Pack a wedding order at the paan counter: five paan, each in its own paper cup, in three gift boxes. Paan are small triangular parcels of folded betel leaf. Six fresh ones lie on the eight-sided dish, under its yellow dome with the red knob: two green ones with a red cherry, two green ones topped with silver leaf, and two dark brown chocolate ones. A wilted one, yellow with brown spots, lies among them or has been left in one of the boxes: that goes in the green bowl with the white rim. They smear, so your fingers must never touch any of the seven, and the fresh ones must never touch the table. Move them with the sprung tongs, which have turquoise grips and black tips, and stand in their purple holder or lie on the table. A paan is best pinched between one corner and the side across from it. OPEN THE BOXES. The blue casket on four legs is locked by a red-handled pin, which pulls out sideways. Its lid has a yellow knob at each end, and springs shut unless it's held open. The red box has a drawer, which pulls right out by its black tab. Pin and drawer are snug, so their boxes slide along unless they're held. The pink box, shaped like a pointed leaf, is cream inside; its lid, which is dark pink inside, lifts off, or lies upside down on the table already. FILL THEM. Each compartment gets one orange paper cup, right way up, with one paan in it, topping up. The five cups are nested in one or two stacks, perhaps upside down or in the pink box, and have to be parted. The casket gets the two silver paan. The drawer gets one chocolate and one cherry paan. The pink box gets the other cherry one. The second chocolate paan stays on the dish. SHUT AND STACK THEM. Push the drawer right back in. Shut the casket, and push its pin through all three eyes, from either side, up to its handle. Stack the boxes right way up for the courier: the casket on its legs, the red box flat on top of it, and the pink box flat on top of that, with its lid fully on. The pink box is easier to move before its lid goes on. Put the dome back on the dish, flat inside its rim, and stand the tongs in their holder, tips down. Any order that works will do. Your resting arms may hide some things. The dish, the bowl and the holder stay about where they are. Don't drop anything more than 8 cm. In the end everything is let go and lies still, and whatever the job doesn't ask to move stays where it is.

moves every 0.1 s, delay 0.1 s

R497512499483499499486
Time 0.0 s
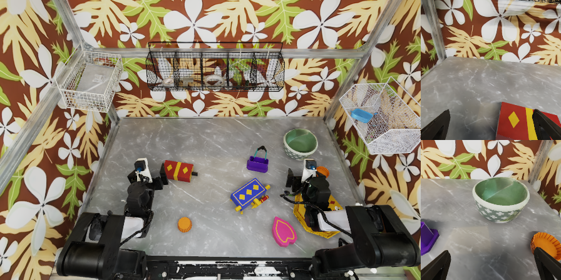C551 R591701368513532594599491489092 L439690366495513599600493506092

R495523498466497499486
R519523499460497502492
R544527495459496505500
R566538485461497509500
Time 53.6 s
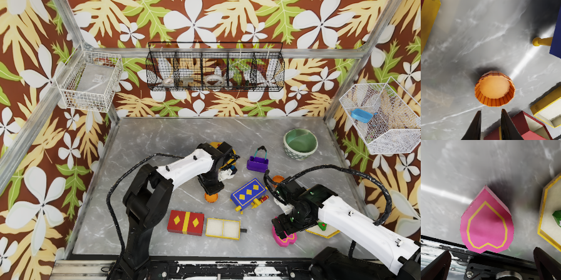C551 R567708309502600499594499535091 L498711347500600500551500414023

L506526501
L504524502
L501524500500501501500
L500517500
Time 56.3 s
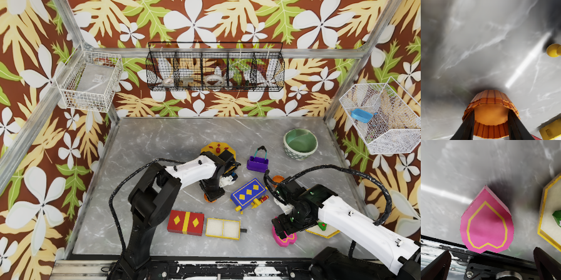C551 R567708309502600499594499535091 L499720347499600501549502413038

L499502499500500500507
L499502499500500500507
L499502499500500500507
L500495501501500499507
L501488502503500497507
L501486503503500497507
L501485503504500497507
L499483501503500497507
L497480499503500498507
L498472499500501500507
L498464500497502503507
L503461488499513501507
L507466475502523497507
L503476453501533498507
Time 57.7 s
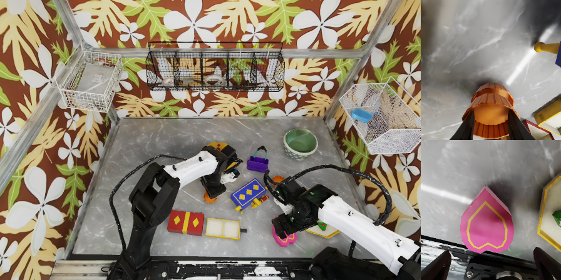C551 R567708309502600499594499535091 L500715346497600499544501410038

L504474445502539496507
L507476445504542493507
L507483444504544492507
L506490455503535493507
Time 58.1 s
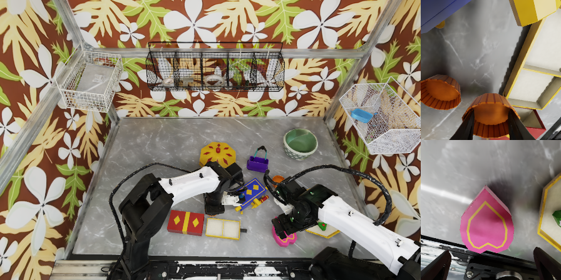C551 R567708309502600499594499535091 L500713326494600497506498400038

L506492468503526494507
L507489487503514493507
L506487498503506493507
L506484503504502492507
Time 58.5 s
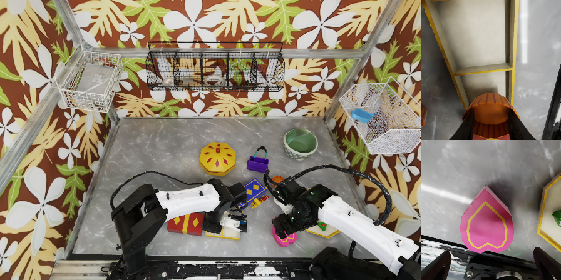C551 R567708309502600499594499535091 L500715314493600497479496402038

L506483503504501493507
L505483503503501493507
L504484503503500493507
L504486503503500494507
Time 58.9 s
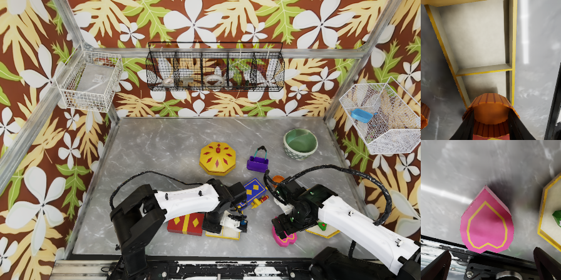C551 R567708309502600499594499535091 L501714314495600498477497403039

L503491501502500496507
L501497500500500499507
L500501500499500500507
L500501499499500500507
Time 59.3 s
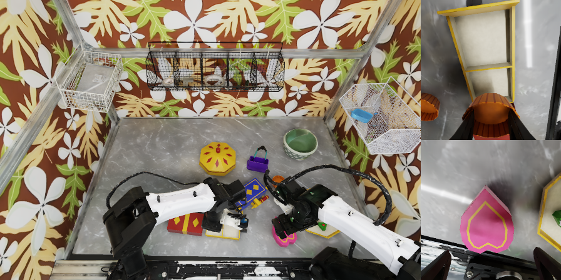C551 R567708309502600499594499535091 L502711315500600501477501403039

L500501499499499500507
L504503500500497500507
L508505500500495501507
L508512500500496500507
L507519501500497500507
L506520501500499500507
L503520499500499501507
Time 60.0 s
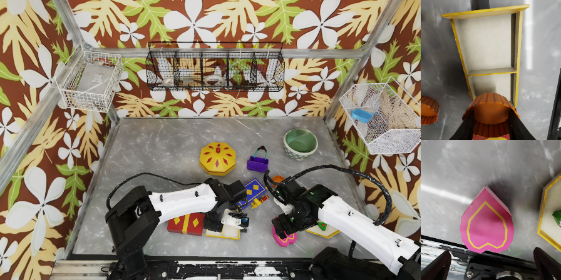C551 R567708309502600499594499535091 L503713316500600501479501402039

L502518499500499501507
L502516499500499501507
L501516498500499502507
L500516498499499503507
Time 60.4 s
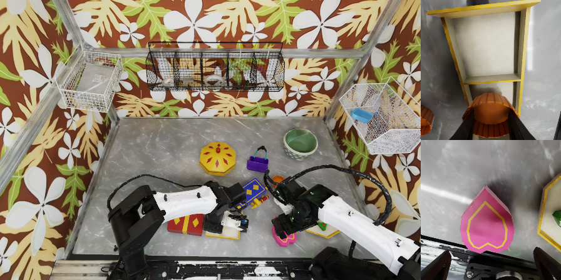C551 R567708309502600499594499535091 L503717316500600501479501402039

L500514497499499503507
L500510498499499502507
L500508498500499502507
L500507498500500502507
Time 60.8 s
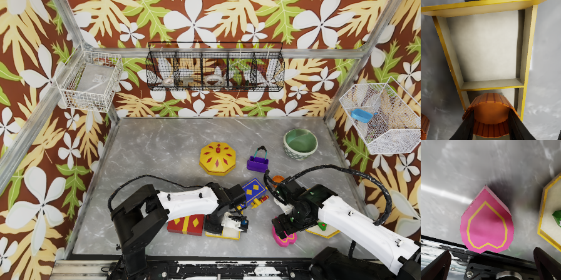C551 R567708309502600499594499535091 L503719316500600501480501402039

L499506497500500502506
L499506497500500502507
L499505498500499502495
L499504500500499502495
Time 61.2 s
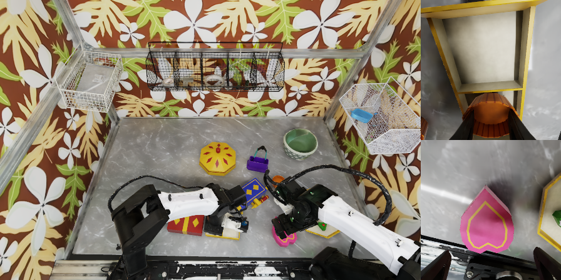C551 R567708309502600499594499535091 L503720315499600501479500402039

L499502501500499501495
L500500501500500500495
L500499501501500500495
L500500500500500500495
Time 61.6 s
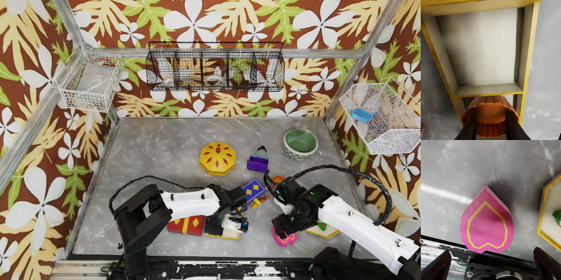C551 R567708309502600499594499535091 L503721315498600500480500402031

L500500500500500500495
L500500500500500500495
hold
hold
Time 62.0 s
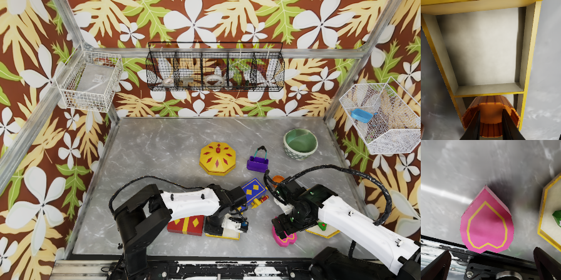C551 R567708309502600499594499535091 L503721315498600500480500402024

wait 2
R497511501501500501500 L502494501501500498500
R493522503503500502500 L504488502502500496500
R494530501 L504485502503500495500
R496532500501500500500 L505484503503500494500
R499527500500501500500 L502482501502500495500
